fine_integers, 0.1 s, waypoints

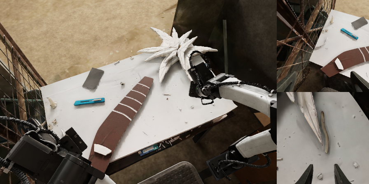R 316 -232 71, 38 -27 -88, -56 -83 1, 37. L 220 358 314, 60 21 -77, 33 -94 0, 93. Camera 1 204 873, 45 -20 -87, -40 -92 0
31629,-23229,7108,27812,-8461,6890,3673,22006,35825,31403,-28107,-4817,-10096,9344

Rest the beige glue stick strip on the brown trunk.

32152,-24767,6828,26923,-9487,7437,3618,21970,35788,31381,-28189,-4864,-10110,9400
